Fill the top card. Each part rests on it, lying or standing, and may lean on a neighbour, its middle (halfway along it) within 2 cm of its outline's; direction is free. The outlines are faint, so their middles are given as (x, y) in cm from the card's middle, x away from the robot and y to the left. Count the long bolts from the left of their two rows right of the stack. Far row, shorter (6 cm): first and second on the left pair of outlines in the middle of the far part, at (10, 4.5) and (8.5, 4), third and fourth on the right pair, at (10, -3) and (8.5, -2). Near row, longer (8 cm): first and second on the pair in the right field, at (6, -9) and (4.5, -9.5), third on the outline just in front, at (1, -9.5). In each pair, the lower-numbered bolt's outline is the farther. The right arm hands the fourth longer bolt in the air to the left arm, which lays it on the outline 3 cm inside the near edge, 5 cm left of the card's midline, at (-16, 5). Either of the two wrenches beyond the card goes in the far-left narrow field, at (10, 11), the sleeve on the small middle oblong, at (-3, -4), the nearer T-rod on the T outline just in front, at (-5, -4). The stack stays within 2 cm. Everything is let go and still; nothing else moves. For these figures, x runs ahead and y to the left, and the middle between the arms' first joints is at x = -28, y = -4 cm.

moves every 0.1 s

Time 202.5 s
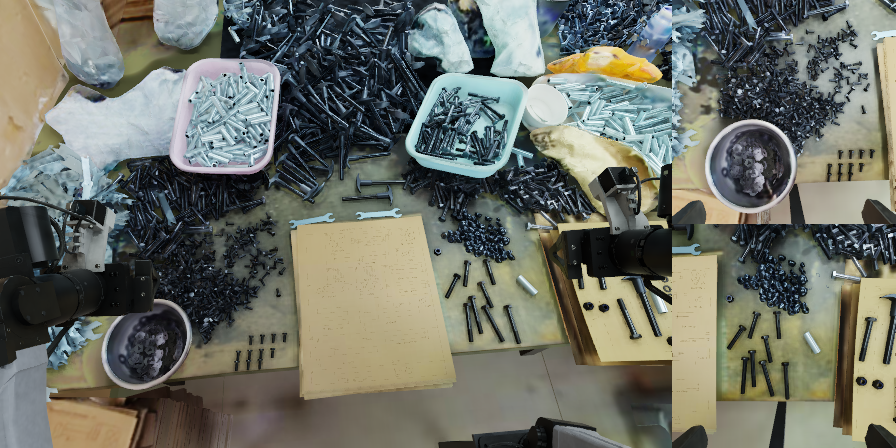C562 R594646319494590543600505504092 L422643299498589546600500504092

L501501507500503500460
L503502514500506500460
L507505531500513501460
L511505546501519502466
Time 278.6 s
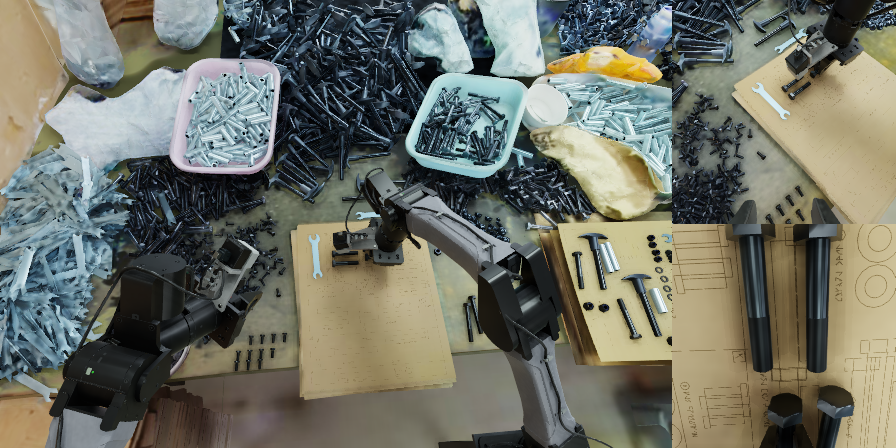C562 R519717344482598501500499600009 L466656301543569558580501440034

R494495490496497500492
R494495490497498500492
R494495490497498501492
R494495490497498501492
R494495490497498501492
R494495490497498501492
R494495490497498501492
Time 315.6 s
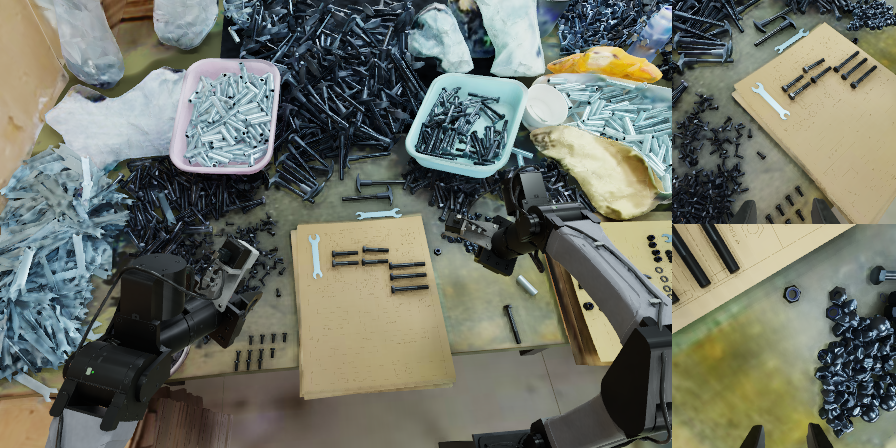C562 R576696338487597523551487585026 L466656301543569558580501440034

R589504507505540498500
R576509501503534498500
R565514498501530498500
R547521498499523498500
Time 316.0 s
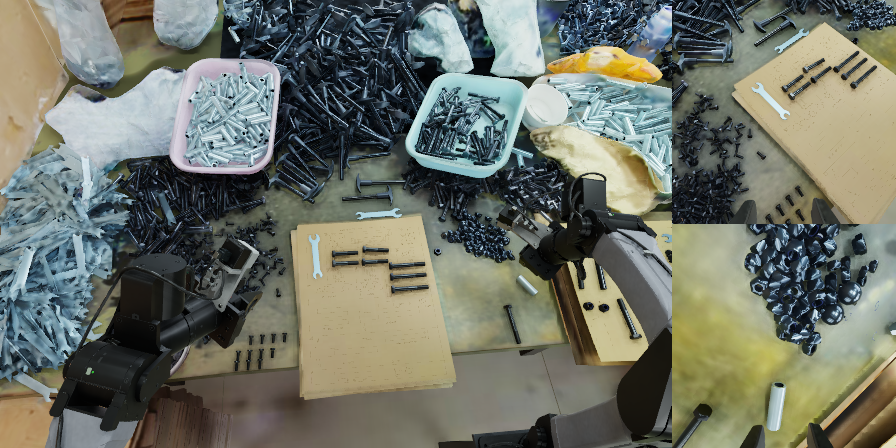C562 R598697337496597525575487564026 L466656301543569558580501440034

R534528497496518499500
R521531499495512499500
R514535500493508499500
R511532500494506499500
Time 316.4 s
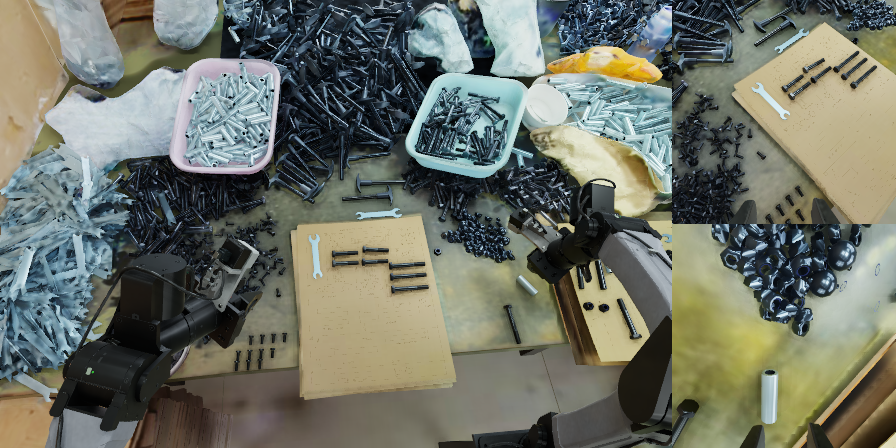C562 R603702336497598521580490559026 L466656301543569558580501440034

R510527500496506499500
R510520501498506498500
R510518501498506498500
R510518500498505498500
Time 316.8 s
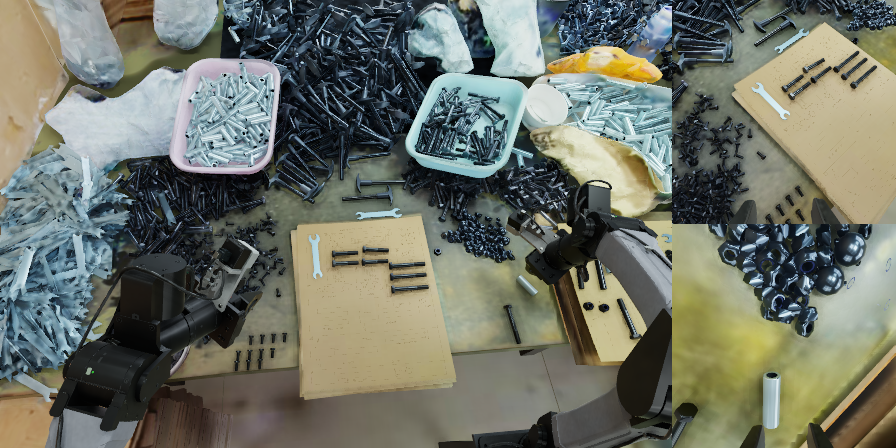C562 R603703336497598519581491559026 L466656301543569558580501440034

R510518500498505498500
R510517500498505498500
R510518500498505498500
R508515500499504499500
R506508501500503499500
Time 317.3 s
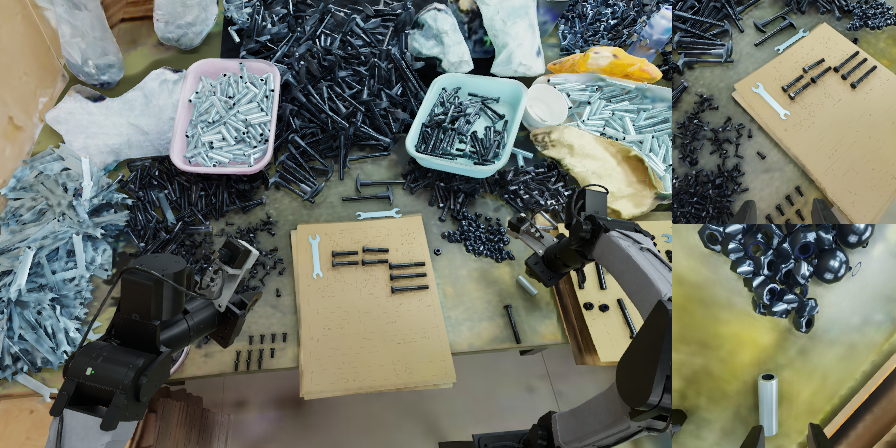C562 R605707335498599517582492556026 L466656301543569558580501440034

R503502502
R501499503
hold
hold
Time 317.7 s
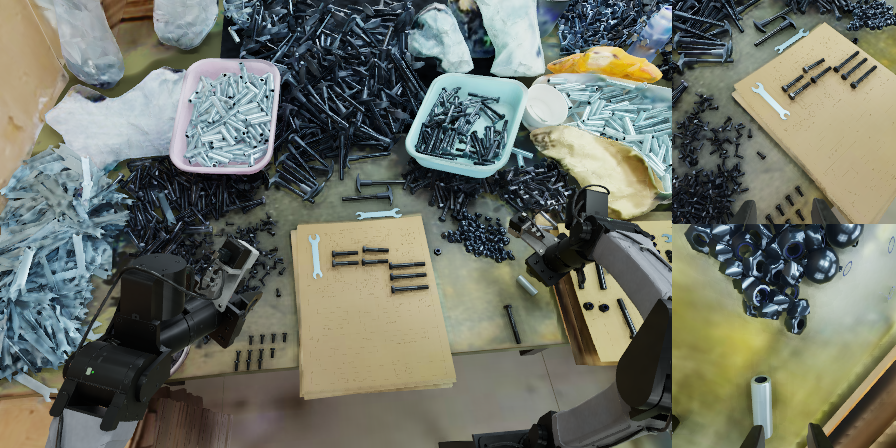C562 R605708336499598518583490555026 L466656301543569558580501440034

hold
R498505498498500501508
R497510497496500501508
R497519495493500501500
R496526493491499502500
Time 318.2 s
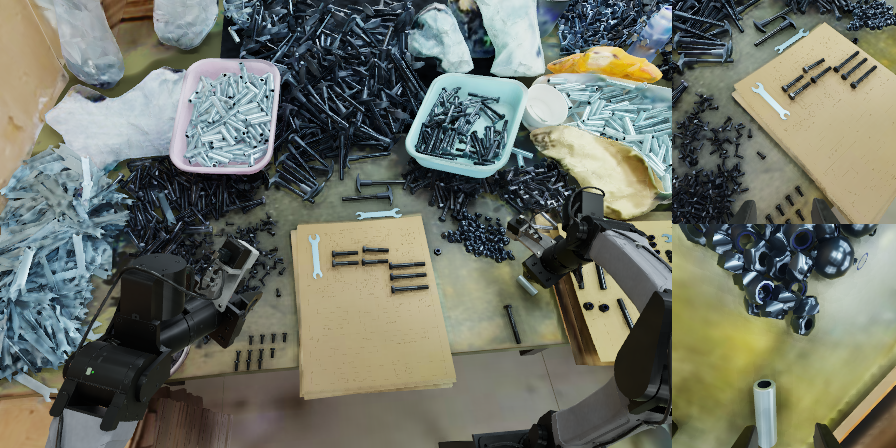C562 R605712335498599514583494555034 L466656301543569558580501440034

R496526492491499502500
R496524492491499502500
R496516494494499501500
R497510495496499501500
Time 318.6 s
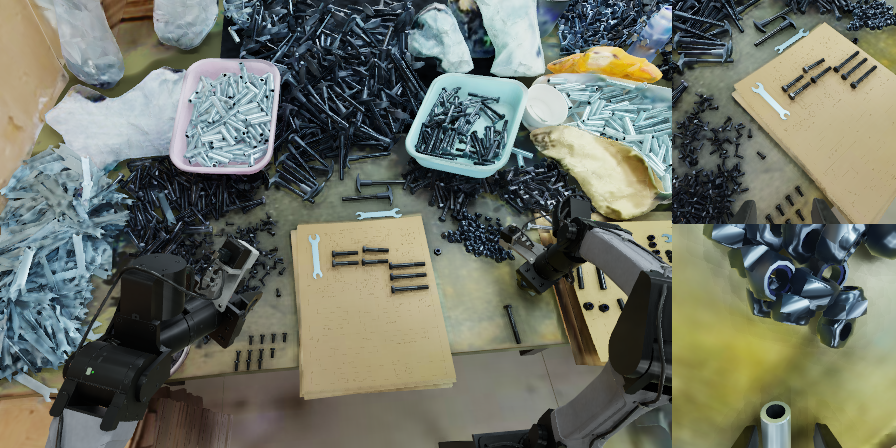C562 R605719332496600505583500555034 L466656301543569558580501440034

R497503498
R497501498
R497501498
R497501498
R497501498
R497501498
R497501498
R498501498
R499500498
R499500498
R499500498
R499500498
R499500498
R499500498
R499500498
R499500498
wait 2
R499500498499500500466
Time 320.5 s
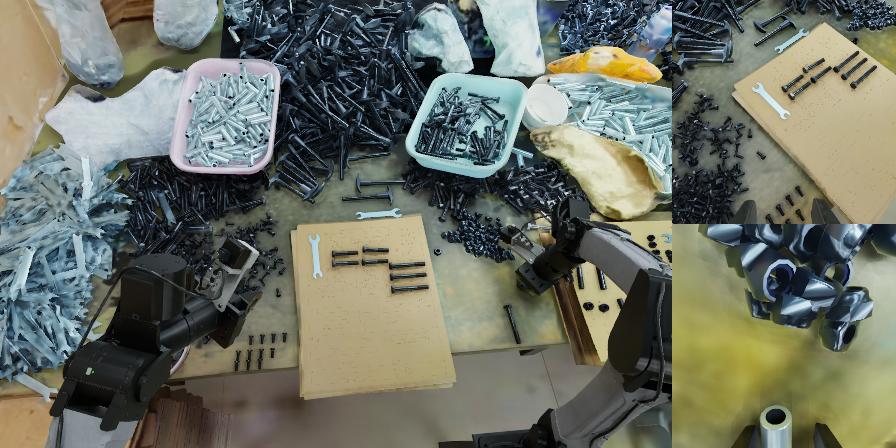C562 R605720332496600505583500555024 L466656301543569558580501440034

R499500499499500500466
R500500500500500500486
R499500500500500500486
R499500500500500500486
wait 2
R500491503503500499490
R501481506506500499490
R502466510511500498490
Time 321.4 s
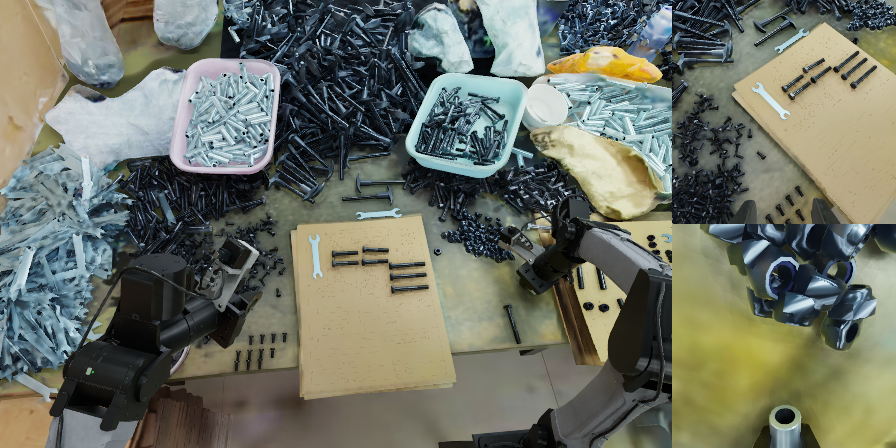C562 R605719332496600505583501555015 L466656301543569558580501440034

R502451514516500497490
R496442518520497497490
R488441519520495497490
R467455518515488498490
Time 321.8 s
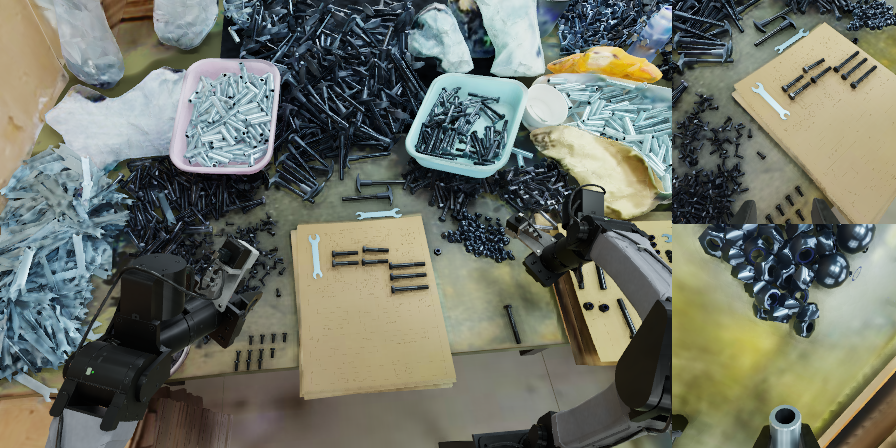C562 R602706336499598519581490557015 L466656301543569558580501440034

R451465518511483499490
R432474516508477499490
R421476516507473499490
R412479508506470499490
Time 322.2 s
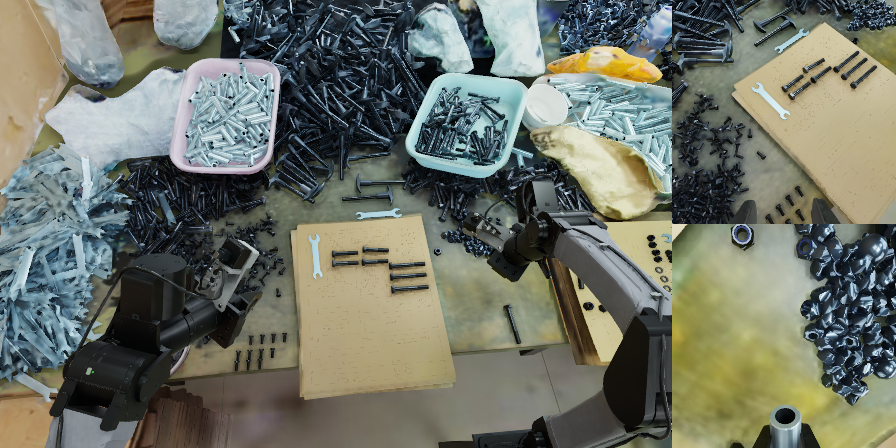C562 R579702337494598520564488576015 L466656301543569558580501440034

R408484501504469499490
R409491490502469499490
R411493483501469498490
R420493477501471498490
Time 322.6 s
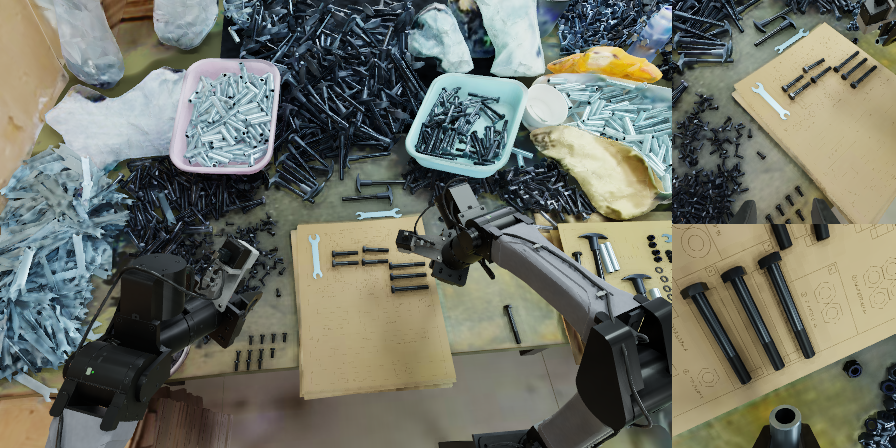C562 R547701331488598515533490594015 L466656301543569558580501440034

R426493475502472499490
R440500474501476498490
R450507475499480497490
R464515481498485496490
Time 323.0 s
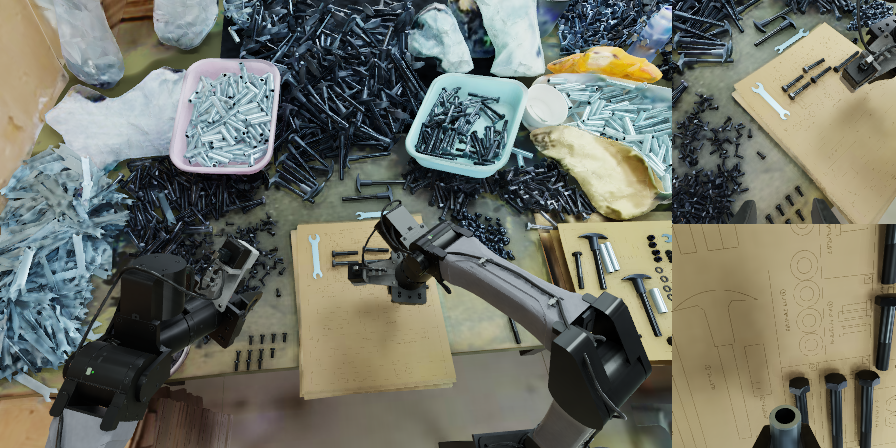C562 R527704319488599507506494600015 L466656301543569558580501440034

R474519487497488495490
R487519495498493495490
R493517501498496496490
R497513504499497497490
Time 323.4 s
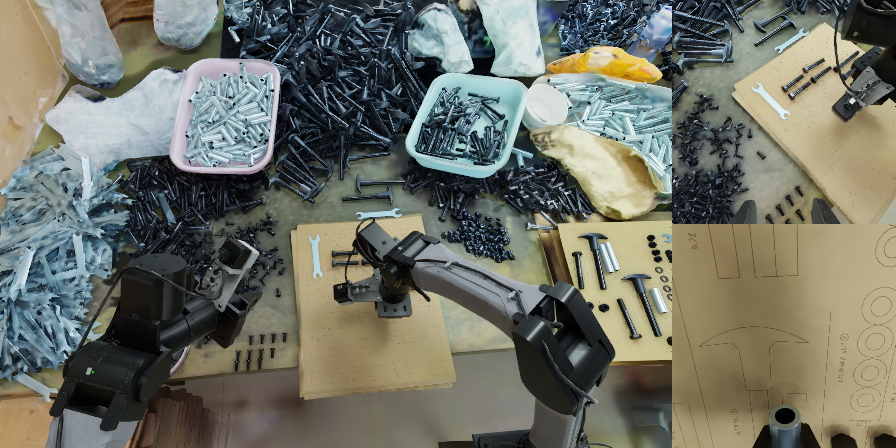C562 R523713314495600499499501600015 L466656301543569558580501440034

R498509506500498498490
R497504507
R496500508502498500490
R496497508503498501490
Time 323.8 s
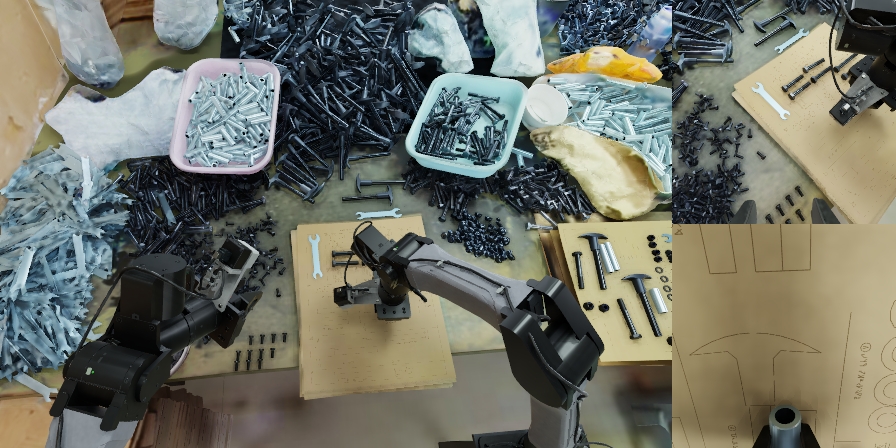C562 R524716313497600496499504600015 L466656301543569558580501440034

R496496508503498501490
R496496508503498501490
R496496508503498501490
R496496508503498501490
R496496508503498501490
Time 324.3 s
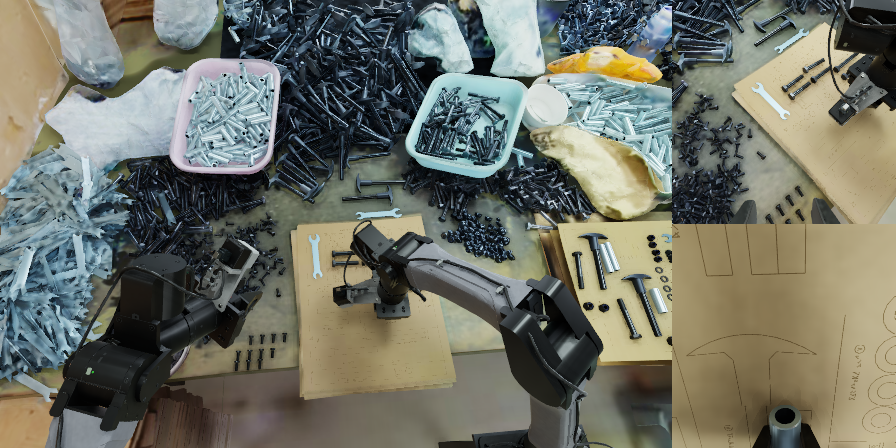C562 R524716314497600497498503600015 L466656301543569558580501440034

R497497506
R498498504
R499500502
hold
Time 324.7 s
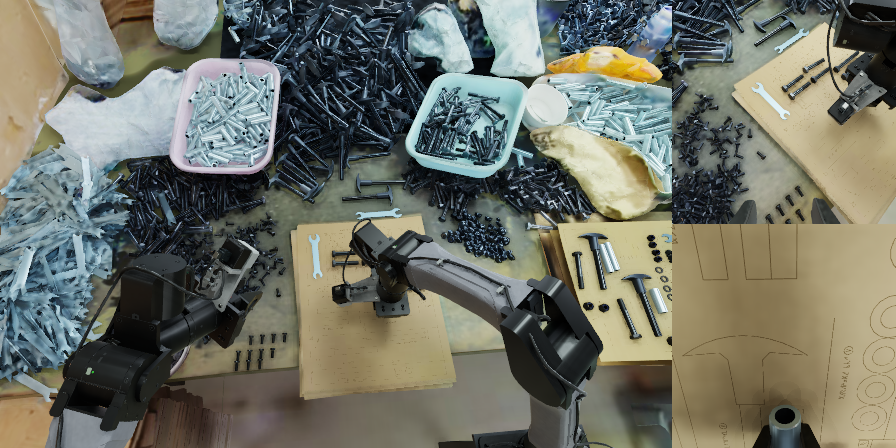C562 R523715315497600498497502600015 L466656301543569558580501440034

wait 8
R499499501500501501514
R499500501500501501508
R500500501500501500506
hold
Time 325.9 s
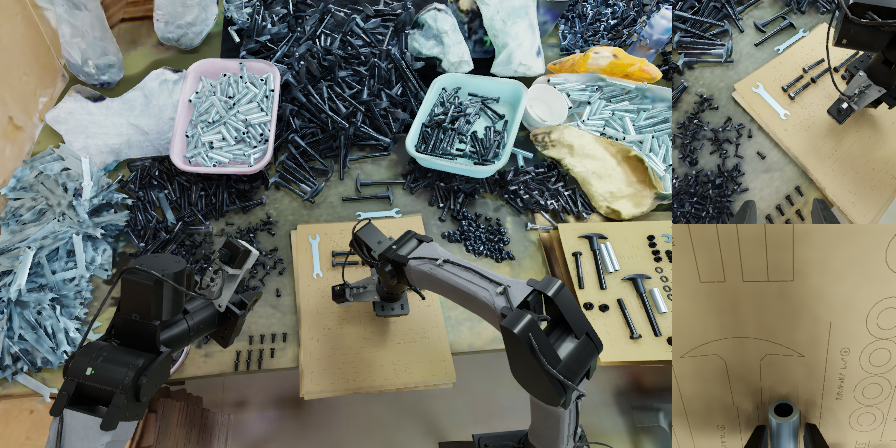C562 R523715315496600499497501600022 L466656301543569558580501440034

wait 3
R499492501502500502500
R497483503504500504500
R495469504507500506500
R494456506510500509500
R489445515512501513500
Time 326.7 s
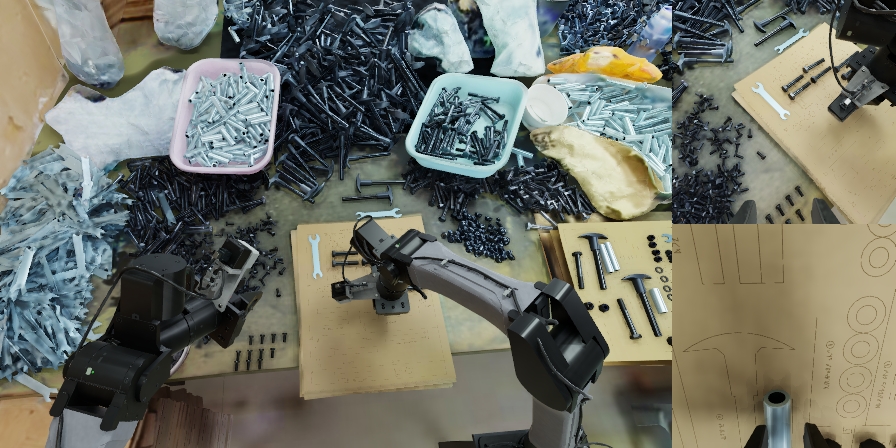C562 R522711317493600503497497600022 L466656301543569558580501440034

R486441522513501515500
R478451542511501517500
R474461558509502519500
R474472578508502521500
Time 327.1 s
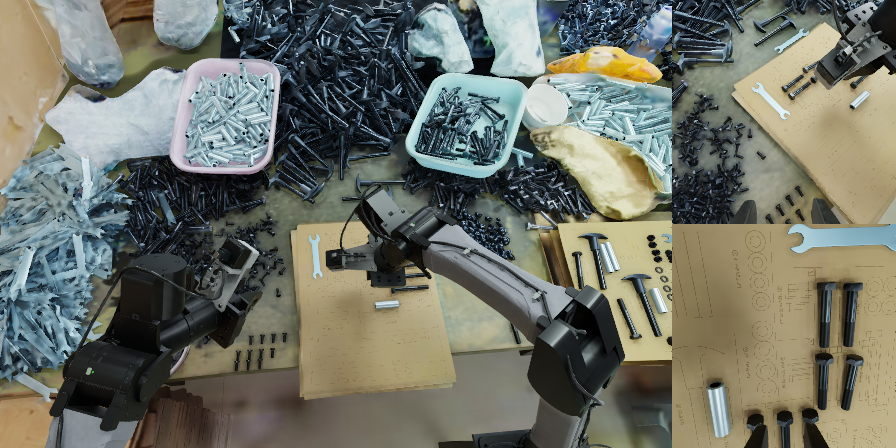C562 R515695332478596517502483598022 L466656301543569558580501440034

R475489587506500520500
R479499591507498520500
R482498592509497521500
R490494586512495521500
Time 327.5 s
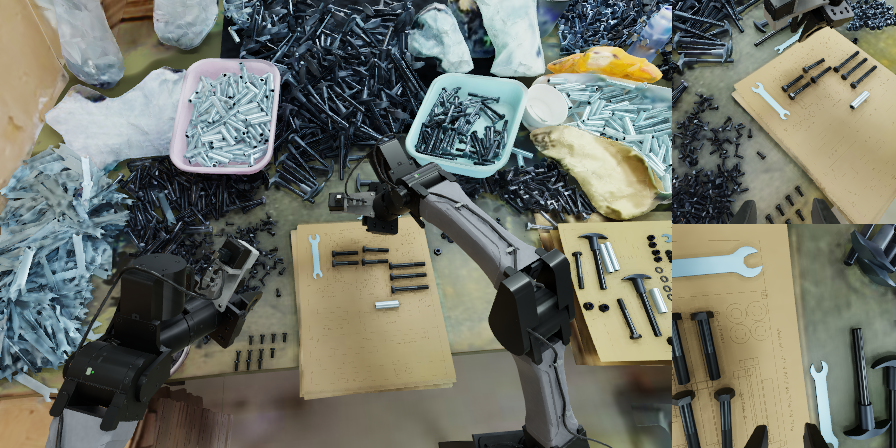C562 R512697363464590526510477597022 L466656301543569558580501440034

R496491581513495521500
R500496565512494517500
R501502554510494514500
R499511535506494510500
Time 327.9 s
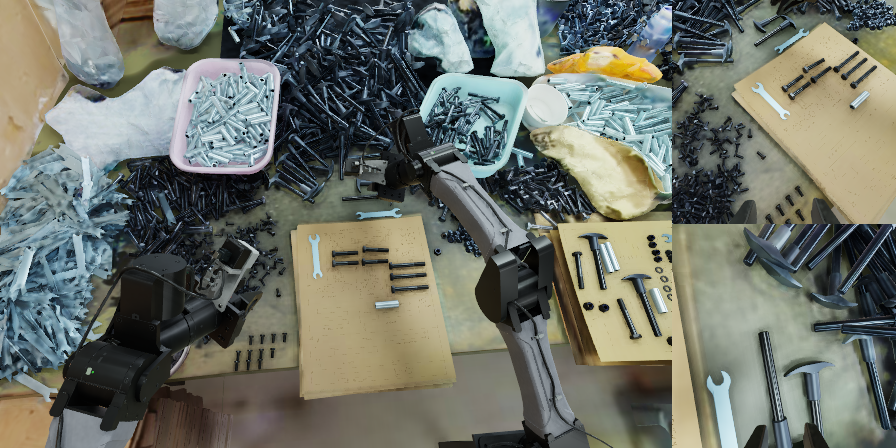C562 R515698385453581534514468594022 L466656301543569558580501440034

R497517523504494508500
R495517510501495506500
R494513505501495505500
R494506505502496505500
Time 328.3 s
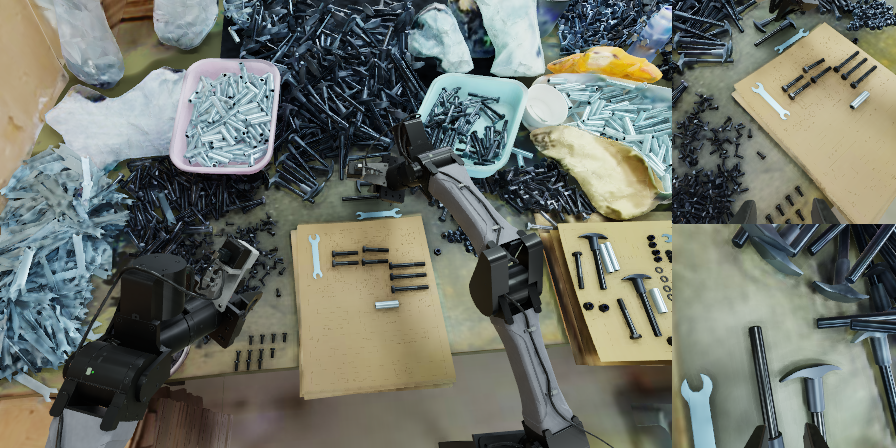C562 R516706387451581532513470595022 L466656301543569558580501440034

R494501505502496505500
R495499505502497504500
R496500504502497504500
R497498503502497504500
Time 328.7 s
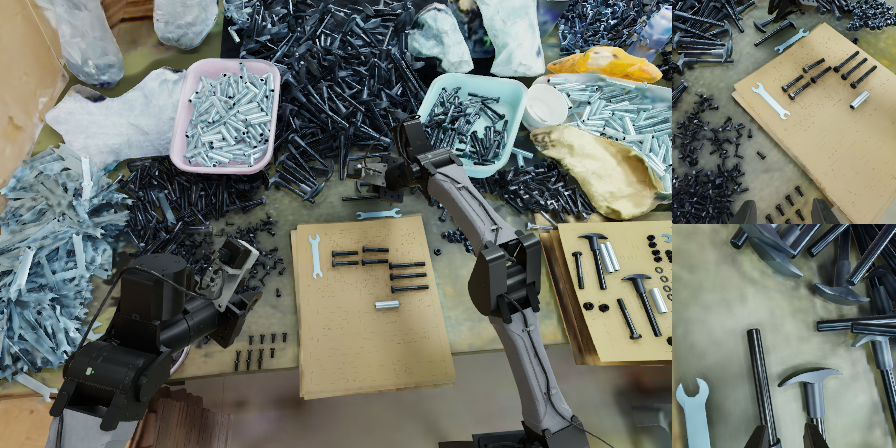C562 R515706388450580532512470595022 L466656301543569558580501440034

R497497503502497504500
R497497503502497504500
R497498503502498504500
R498498502501498503500
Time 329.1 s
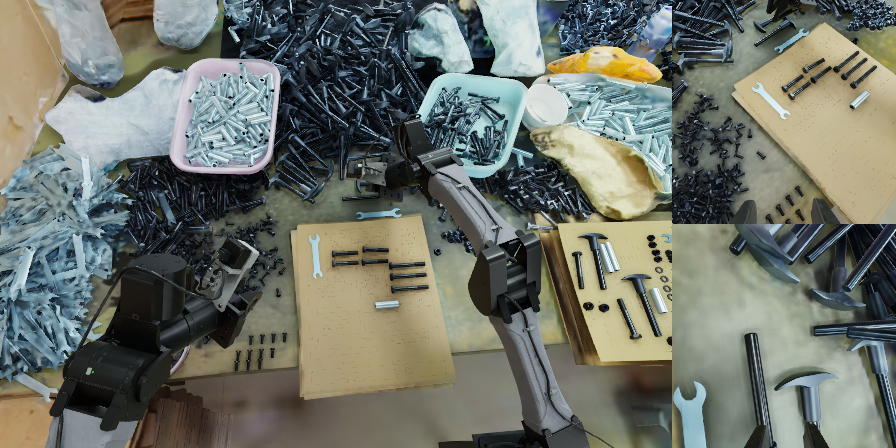C562 R515706388448579533512469594022 L466656301543569558580501440034

hold
hold
hold
hold
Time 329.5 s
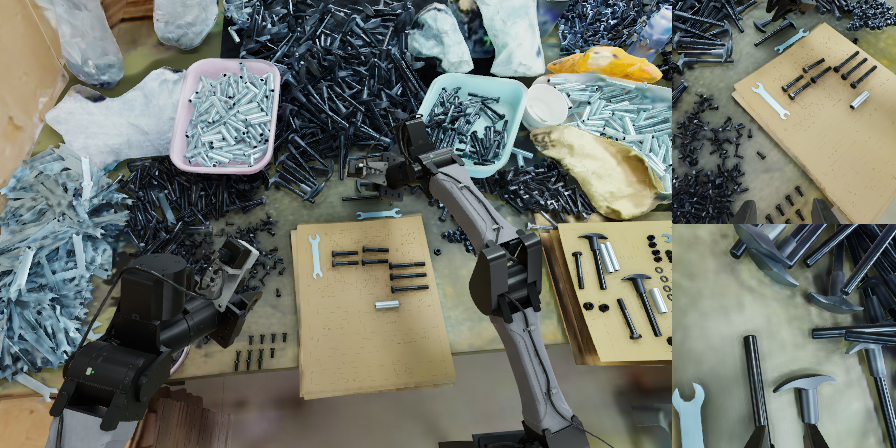C562 R514705388446578532511469594022 L466656301543569558580501440034

hold
hold
R500507499499501499506
R500513499498501499506
R500523498496501498500
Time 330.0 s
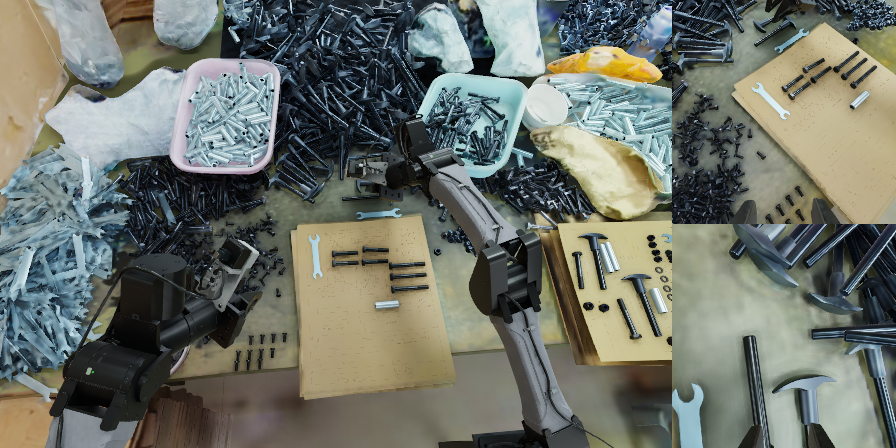C562 R514706388446578532511469594028 L466656301543569558580501440034

R501531496495501497500
R501535495494501497500
R501529495495501497500
R501521497496501498500
